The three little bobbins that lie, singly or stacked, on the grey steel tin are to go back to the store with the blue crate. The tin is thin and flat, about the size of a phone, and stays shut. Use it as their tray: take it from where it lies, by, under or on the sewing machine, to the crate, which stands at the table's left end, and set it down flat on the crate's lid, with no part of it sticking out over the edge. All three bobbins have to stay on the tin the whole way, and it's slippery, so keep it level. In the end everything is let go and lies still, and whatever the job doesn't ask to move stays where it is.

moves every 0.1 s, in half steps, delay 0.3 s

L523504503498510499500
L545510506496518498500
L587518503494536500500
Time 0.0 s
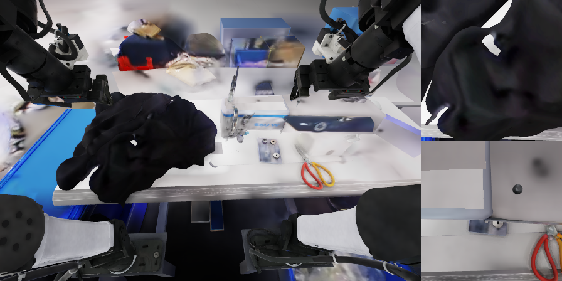C550 R563568337500589546600498504092 L429569332497589545600500506092

L617526500492548499500
L642528487489558500500
L652528476488564502500
L654528455490566503500
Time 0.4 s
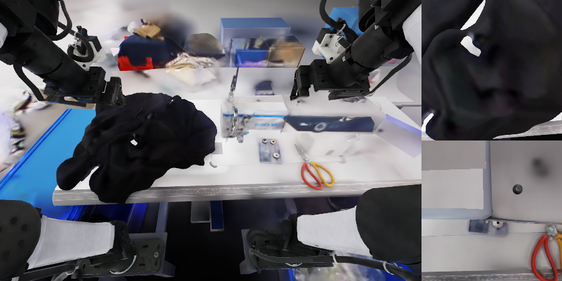C550 R563568337500589546600498504092 L442572333506591542599499488092

L651532443490568504500
L639532429491564507500
L628530425492562510500
L613532425495556513500
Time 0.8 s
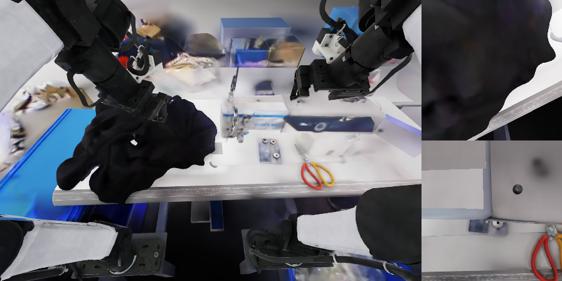C550 R563568337500589546600498504092 L467576327519593533589498454092

L600534429497550514500
L587536440502542516500
L579538450504536517500
L576544468510526519500
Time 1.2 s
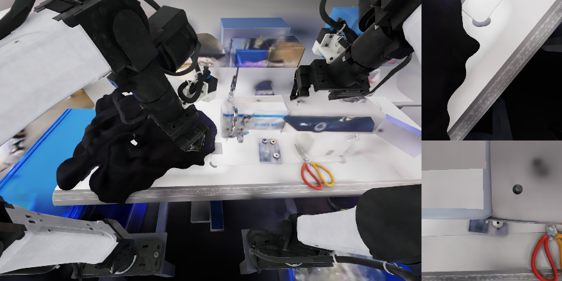C550 R563568337500589546600498504092 L490581313525595519564498423092

L574550483514520519500
L578558506521508517500
L580564522526500517500
L589572547533488514500
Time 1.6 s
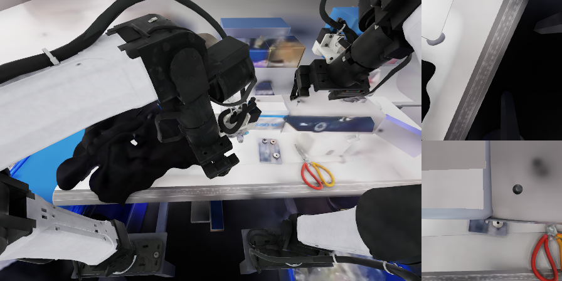C550 R563568337500589546600498504092 L507588303522596516542505409092

L595580565539480510500
L601586587549470501500
L604590599554462494500
L602594611561450484500
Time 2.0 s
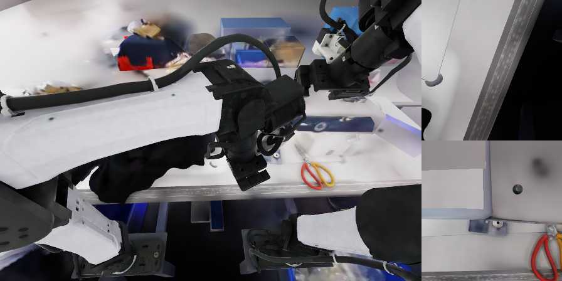C550 R563568337500589546600498504092 L523598307519594527540518410092

L597596617564442474500
L579588614565436462500
L562582607565432453500
L535568590558432448500
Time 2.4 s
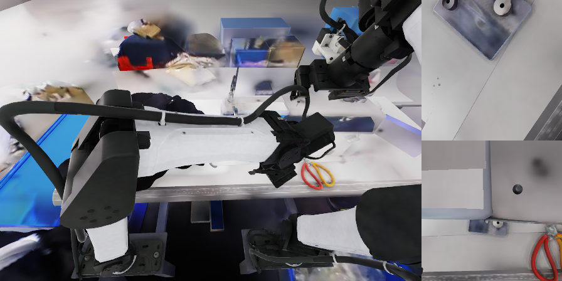C550 R563568337500589546600498504092 L550616325522577559561536430092

L515560573552436446500
L506542548537454457500
L504534528523472470500
L502516512513484484500
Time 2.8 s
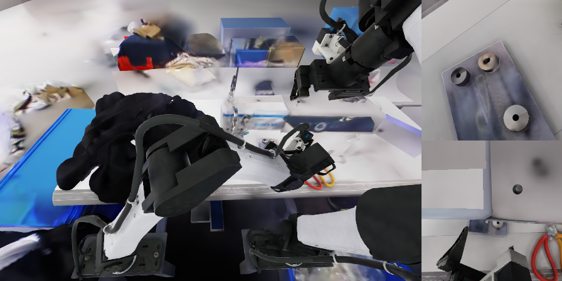C550 R563568337500589546600498504092 L563630341521547586590526464092

L498504504507490492500
L497498501505494498500
L500498500505496498500
hold
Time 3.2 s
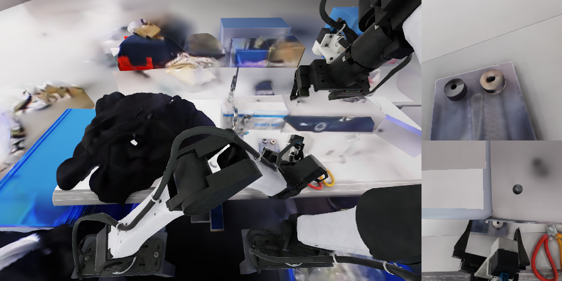C550 R563568337500589546600498504092 L564634345517537591595517476092

hold
L498504499
L500504500
hold
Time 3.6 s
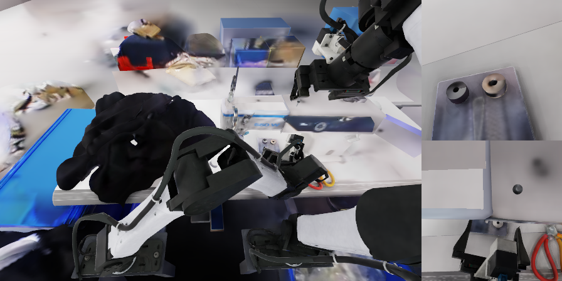C550 R563568337500589546600498504092 L564633345516536592596516477092

hold
hold
hold
hold
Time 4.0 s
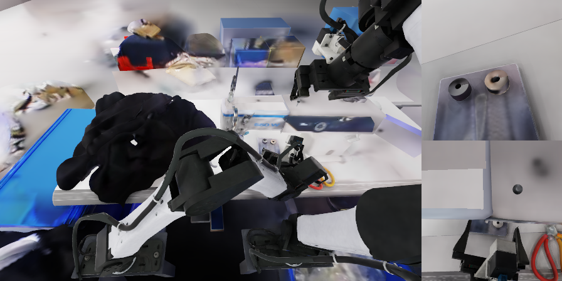C550 R563568337500589546600498504092 L563634345515535592596517478092

L508508497493504497500
L514518493489508495500
L517532490479516498500
L518544488473520502500
L513548490470522505500
L511546494472522506500
L500534504479514504500
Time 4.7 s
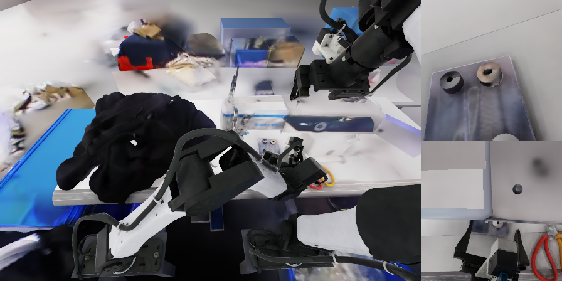C550 R563568337500589546600498504092 L564638343519541589595516472092

L489524515487506505500
L486520514489504506500
L485520511491504507500
L485520509491502507500
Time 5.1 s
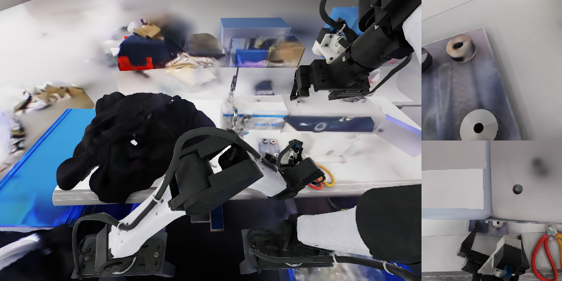C550 R563568337500589546600498504092 L566641342524549584592515465092

L485520509493502508500
L485518509493502508500
L485520509493502508500
L486518507493502506500
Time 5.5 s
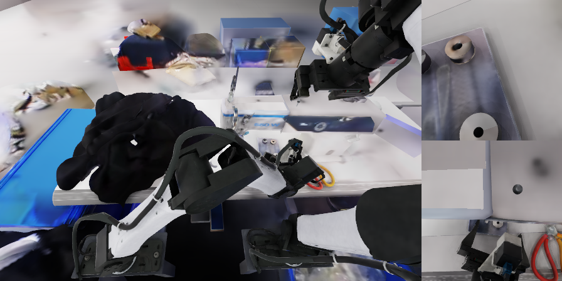C550 R563568337500589546600498504092 L566641342524549583592514464092

L488516504495502507500
L488516502495502507500
L487516501495502507500
L487516501497502507500
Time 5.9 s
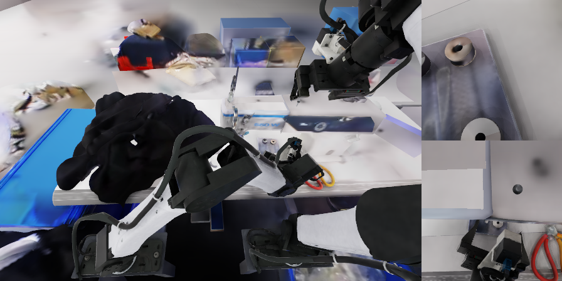C550 R563568337500589546600498504092 L566641343525550583592514464092

L487514501498500506500
L487516499498500506500
L487516499498500506500
L489514500498500506500
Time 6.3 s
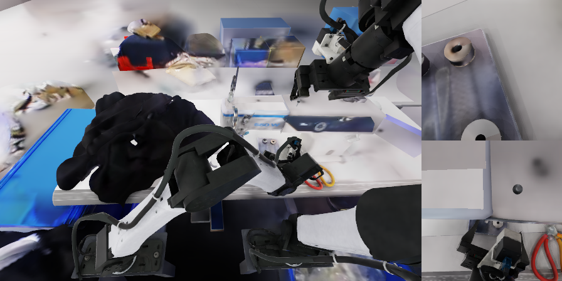C550 R563568337500589546600498504092 L566641343525551582592513463092

L489514500500500506500
L489514500500500506500
L487514499500500506500
L489514500500500506500
L489514500500500506500
L489514500500500506500
L476504505503488503500
L465496512506476500500
L458494513509472499500
L458494513509472499500
L455496514511470500500
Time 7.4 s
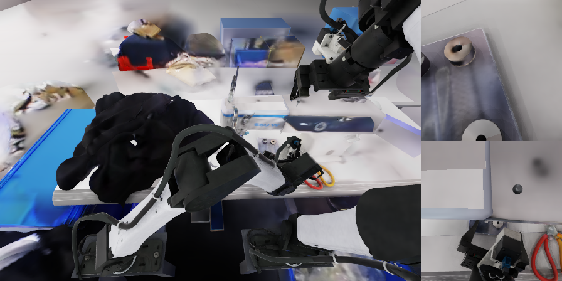C550 R563568337500589546600498504092 L565641343524552582593513465092

L453496513511470500500
L461502510506472491500
L474508505500476483500
L484516496494478478500
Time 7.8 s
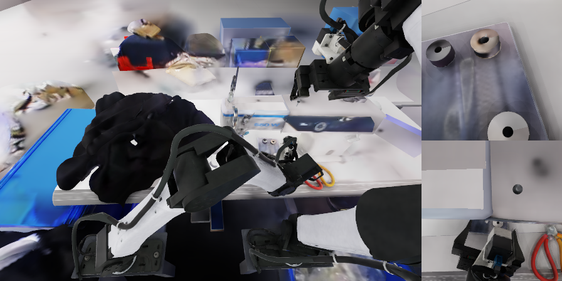C550 R563568337500589546600498504092 L561641344515551585596513475092

L489524491488480476500
L495520491490486481500
L501518492492494488500
L504514495495500496500
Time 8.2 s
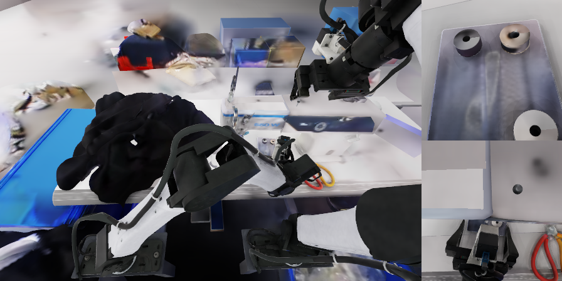C550 R563568337500589546600498504092 L559642344512552585598505483092

L503510497496502498500
L503510497496502498477
L503510497496502498477
L504510495497502497484
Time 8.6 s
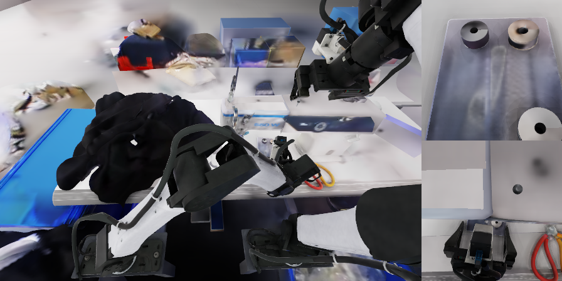C550 R563568337500589546600498504092 L558643343511553584599501486092

L504510495497502497484
L504512495496502498484
L504512495
L504510495
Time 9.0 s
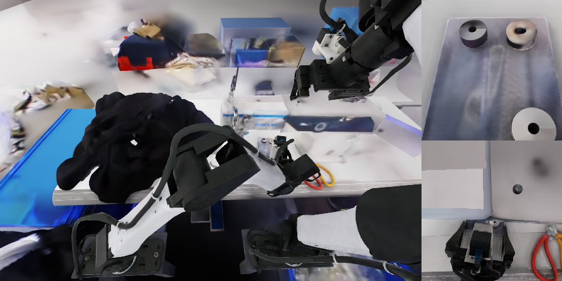C550 R563568337500589546600498504092 L558643344511553584599501486086

L504510495
L504510495
L504510495
L504510495
L504510495
L504510495
L504510495
L504510495
L504510495
L504510495
L504510495
L504498500506500502490
L505486504513500505490
L513480499518502503490
L521474491519504501490
L526476483516504498490
L531476476511504494490
L528478479510502491490
L528478479510502491490
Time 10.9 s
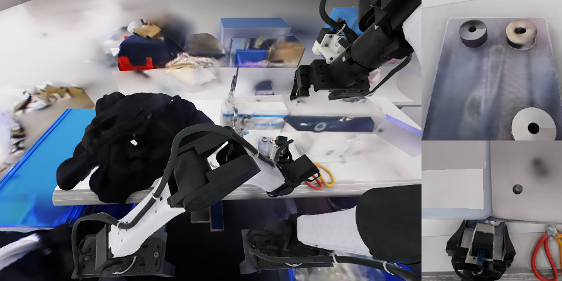C550 R563568337500589546600498504092 L558642344512550586599503485086

L527478481509502493490
L525478482509500493490
L525478482507500492490
L525478482507500492490
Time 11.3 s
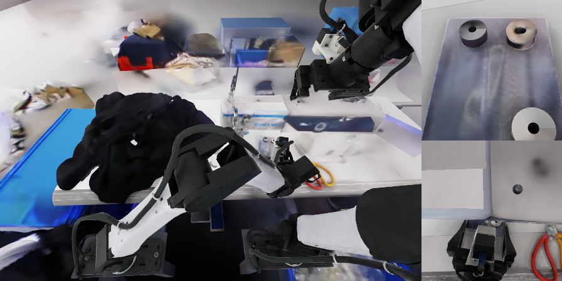C550 R563568337500589546600498504092 L559642344512549586599504484086

L523478486507500492490
L517478496506500491490
L511478505506498491490
L508478507505498493490
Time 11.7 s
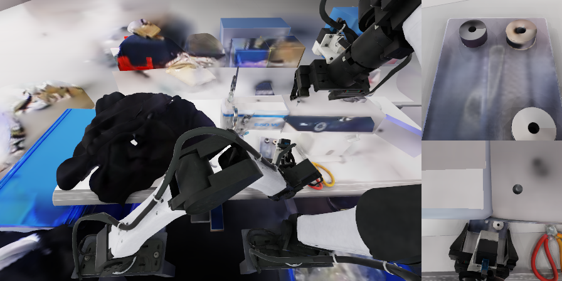C550 R563568337500589546600498504092 L560642342513548587598504483086

L506480507502498494490
L506480507504498495490
L504480506504498495490
L502484505
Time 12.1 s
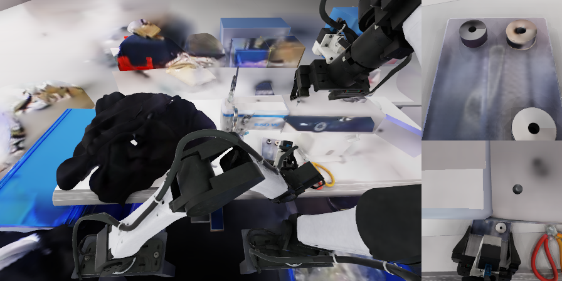C550 R563568337500589546600498504092 L561642341514547587598503482086

L500488504
L503488503
L501490503
L501492503
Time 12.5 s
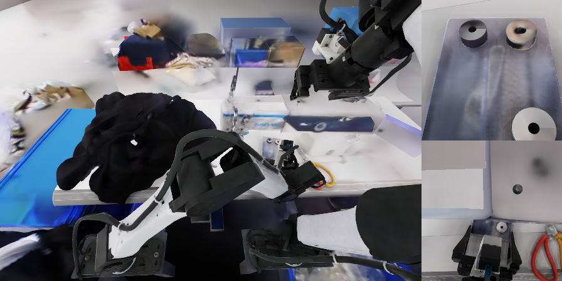C550 R563568337500589546600498504092 L562641341514546588599502483086

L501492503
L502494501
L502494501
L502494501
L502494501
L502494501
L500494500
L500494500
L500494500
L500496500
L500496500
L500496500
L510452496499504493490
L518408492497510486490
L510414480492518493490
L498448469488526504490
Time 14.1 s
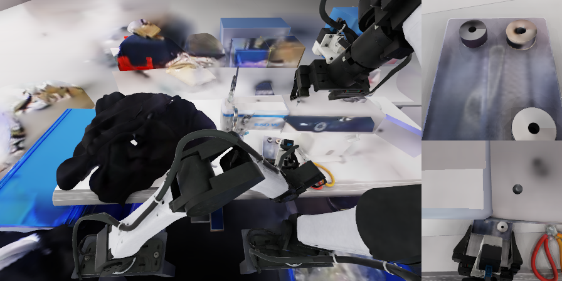C550 R563568337500589546600498504092 L562640341514545588599502483086

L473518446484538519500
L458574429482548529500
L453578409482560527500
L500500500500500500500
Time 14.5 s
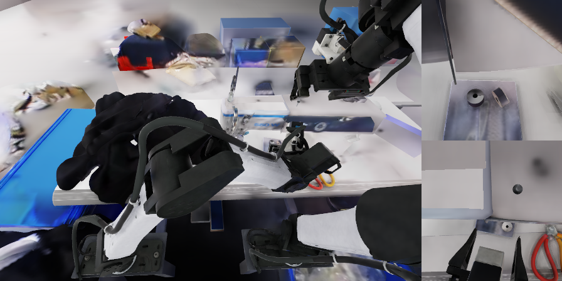C550 R563568337500589546600498504092 L563620340525543587597493475070

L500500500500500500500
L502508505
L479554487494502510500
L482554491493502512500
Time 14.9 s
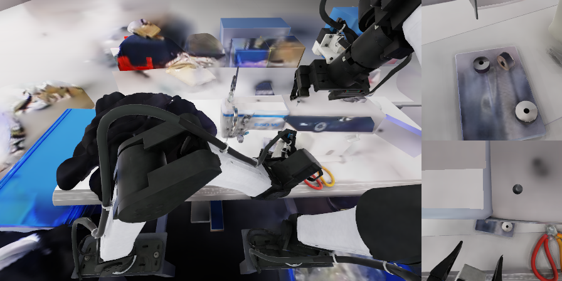C550 R563568337500589546600498504092 L559620335534545583593496464070

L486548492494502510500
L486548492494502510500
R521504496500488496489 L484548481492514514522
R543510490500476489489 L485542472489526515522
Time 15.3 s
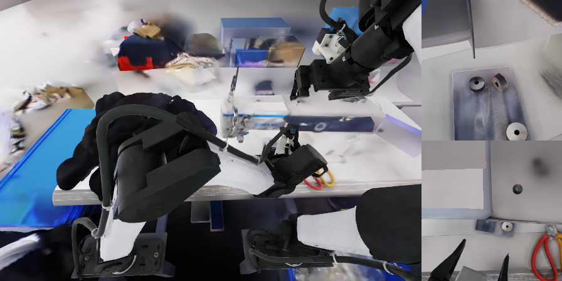C550 R563568337500589546600498504092 L560618336534542584594494465070

R567524480500464485483 L467520459489540515511
R575538470496456483488 L454490449492550510500
R565550468500444485484 L433472447493554506500
R551556471503432486489 L422476447493556508500
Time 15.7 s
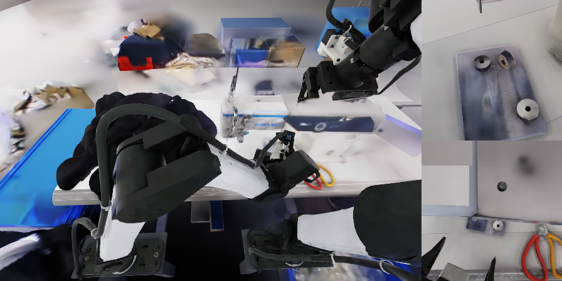C550 R570570335501589545599494509075 L556624331538547580591499458091

R529566477509422489483 L418484443494556510500
R512568486515416489488 L419484439494558509500
R496574494523414490484 L421484444497554507500
R484576502530414491489 L422486449497548507500
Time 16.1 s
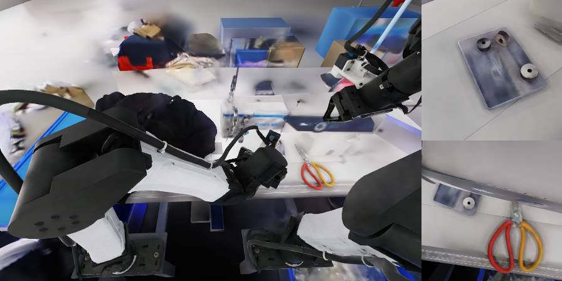C550 R583581328496591542594490531053 L541617324554549568579500438091

R475580507536418491483 L436498465495530507500
R469578513541422489488 L451504482496516505500
R465578516545430486483 L476512490494510504500
R465576518547436485489 L489520491493508506500
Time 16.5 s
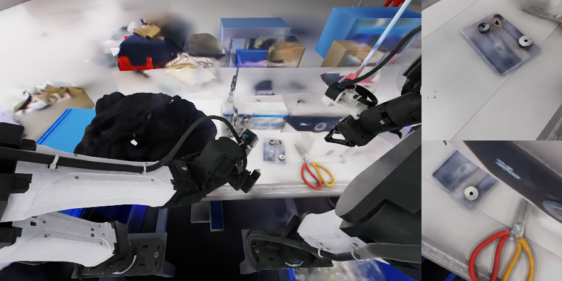C550 R584594327483588545579484560035 L527612319564550559567501426091

R466572519551444482489 L498522488494508504500
R469572518551450480494 L499520491494506504500
R470562516550458477500 L499520491494506504500
R472556515548466477500 L499518493494506504500
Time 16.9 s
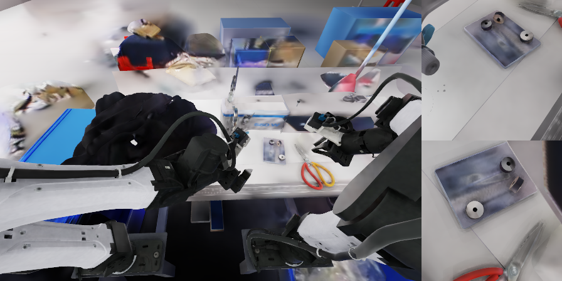C550 R581611330474580555553465577014 L522610319565549557565502424091

R477542519549472475500 L499518493494504504500
R479536520545476475500 L500514496
R482526529541478478500 L499510497
R482524538535480482500 L500508500
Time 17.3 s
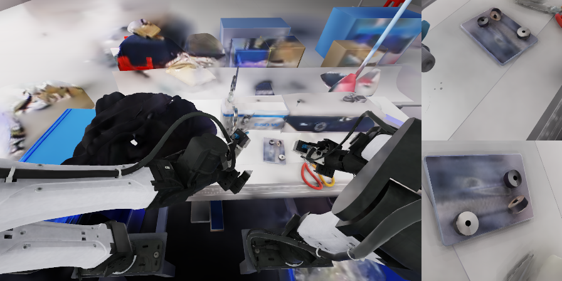C550 R579625335474566571527434570009 L522611318566551555564501423091

R479526546524480488500 L500508500
R476526548517480494500 L500506500
R477526547509482499500
R476526544502484505500
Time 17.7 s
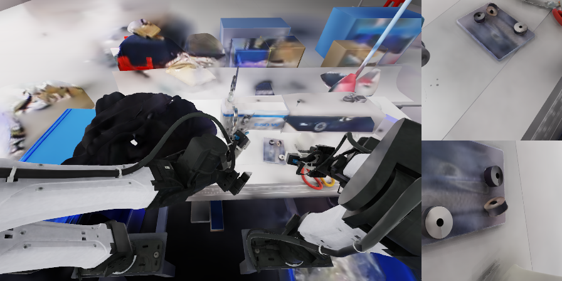C550 R581628342478553582510417556009 L522612317566552554563501422091

R480516539502488505500
R490500539506490502500
R496492526504494502500
R497490518504496502500
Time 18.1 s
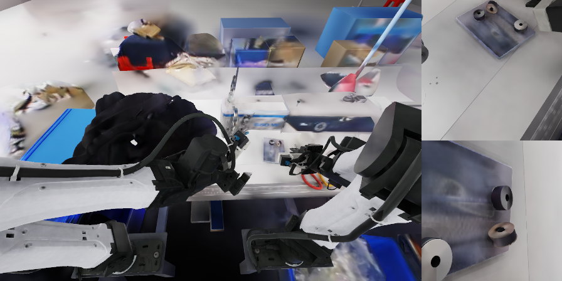C550 R577635349472550582502415553009 L522613317566552554563501422091

R498488514
R499488513
R499490513
R499488513
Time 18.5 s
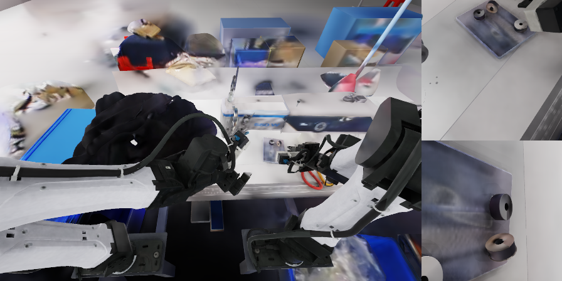C550 R577635351470550582501415552009 L522613317566552554563501422091

R498490510
R498492506
R498496504
hold
hold
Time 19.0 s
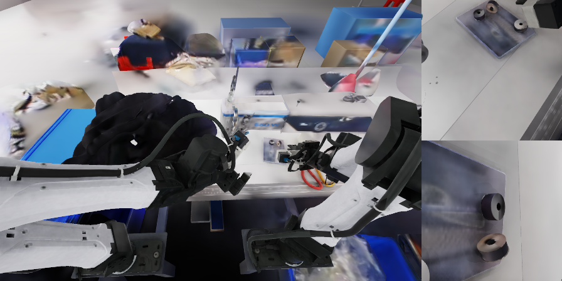C550 R577634352470549582501414552009 L522613317566552554563501422091

hold
hold
R505500509501500498500 L501494503502500496500
R511502515500502496500 L505490504504500495500
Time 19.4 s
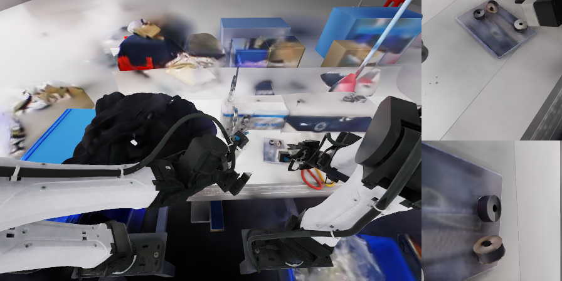C550 R577634352469548582501414551009 L522613317566552554563501422091

R515502532500500494500 L510478506506500490500
R519504544499502491500 L513470510510500487500
R519508553497502490500 L515464511511500485500
R517514552497502492500 L516462509511500485500
R515518549496500494500 L514462508511500485500
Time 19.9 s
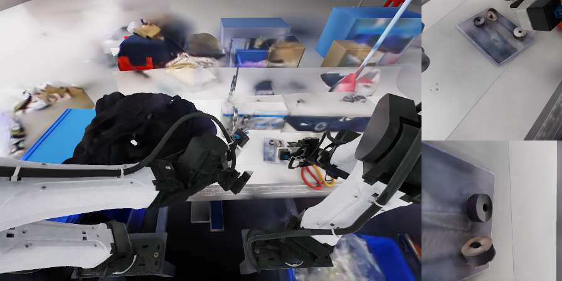C550 R578634356468547582499413550009 L523610318568549555563500422091

R510520543493500495500 L513462510511500483500
R500500500500500500500 L500500500500500500500
R500500500 L500500500500500500500
R498502499
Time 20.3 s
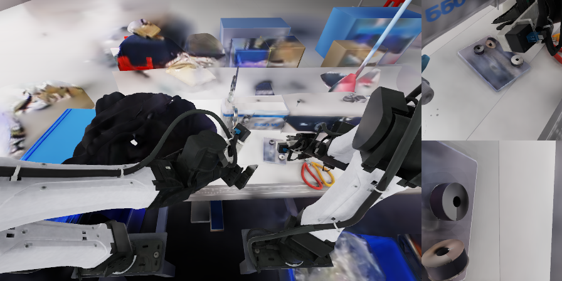C550 R579634364469548582496413549009 L527603320572538558563499422091

L503486503504500495500
L504490502
L504490502
R490506477497500501500 L502492501
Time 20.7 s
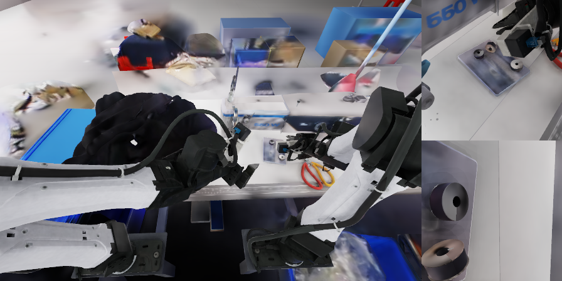C550 R579634364469548582496413549009 L526604320572539558563499422091

R482510458495500502500 L501492503
R481506436496502505500 L501494503
R486492427500504504500
R496480425507506503513
R501476423509508504513
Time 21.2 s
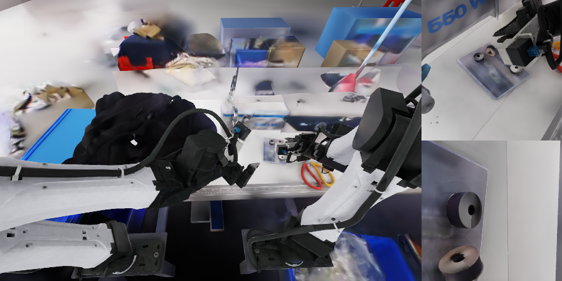C550 R576636360467549581498414551009 L526604320572538558563499422091

R500492426510508506519
R499508435510506508513
R493504449512502503516
R490488466517500494510
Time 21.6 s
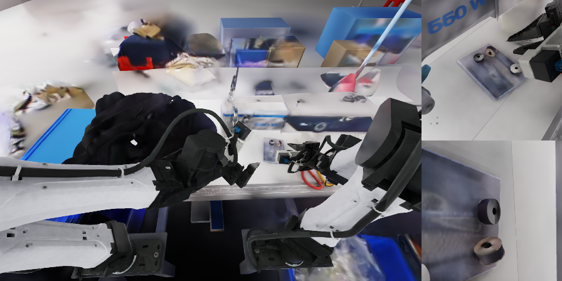C550 R577632349470544585503412547028 L527603320572538558563499422091

R487494484515496489505
R489506495509496489500
R504502532509496482500
R516494561512496475500
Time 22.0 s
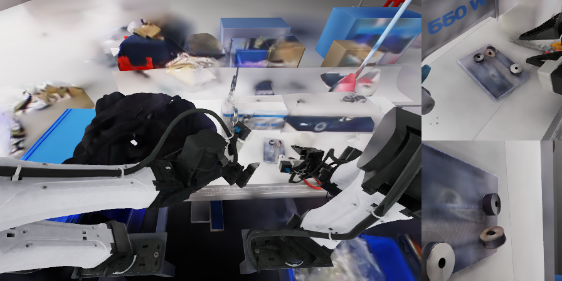C550 R576632345471537588502408540043 L527603320572538558563499422091

R519494560510500480500
R517500544503506486500
R508512516495508496500
R510510506494508498500
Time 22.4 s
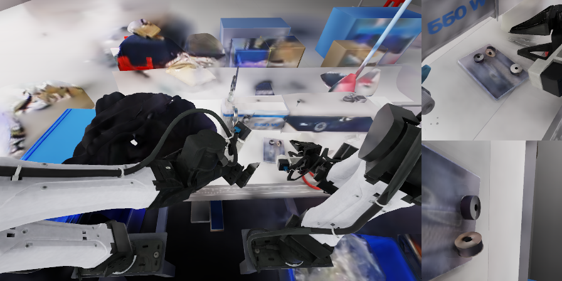C550 R577629353471530591489405528043 L527603320572538558563499422091

R514506503496508498500
R513506501498506499500
R511506500498506499500
R509504499498506499500
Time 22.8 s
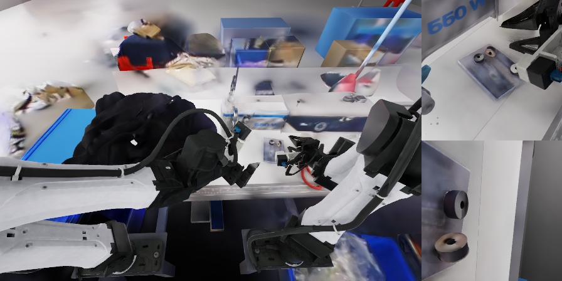C550 R577630355471531591488405529043 L527603320572538558563499422091

R509502499
R507502499
R504500500
hold
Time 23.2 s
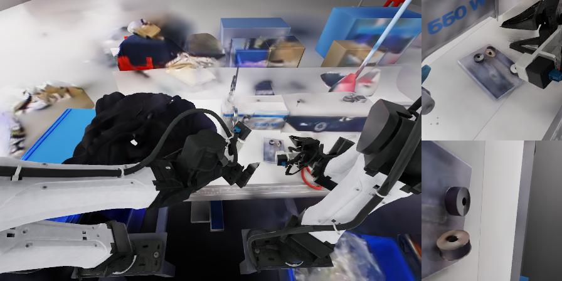C550 R578630355473532591489405530043 L527603320572538558563499422091

hold
hold
hold
R505502504498502499500
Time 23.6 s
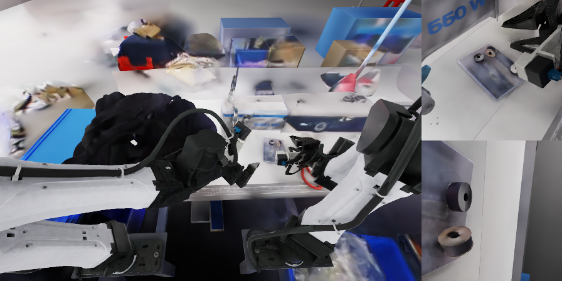C550 R578630356474532591489405530043 L527603320572538558563499422091

R511504511498506499500
R514506523498508499500
R514510534498508499500
R505512541
R502514544
R496514542500500500500
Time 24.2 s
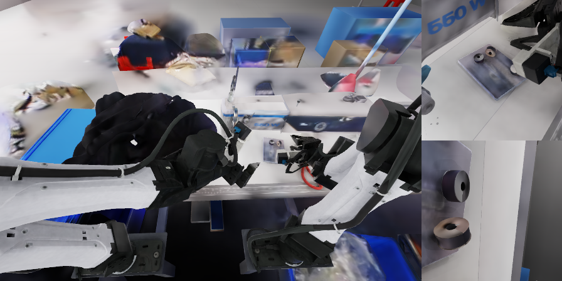C550 R581631358477533592489406531043 L527603320572538558563499422091

R493512538500498500500
R488512530499496502500
R486510524499494502500
R487508516
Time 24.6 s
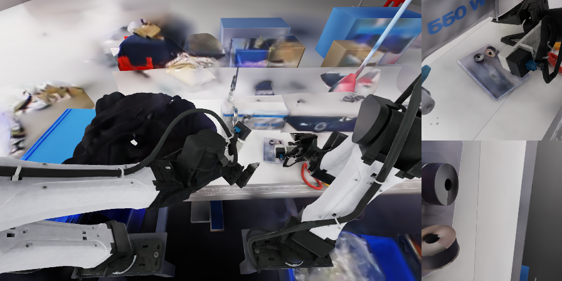C550 R581632364478533592488406531043 L527603320572538558563499422091

R489506511500494500500
R493504508
R493502506
R491502505
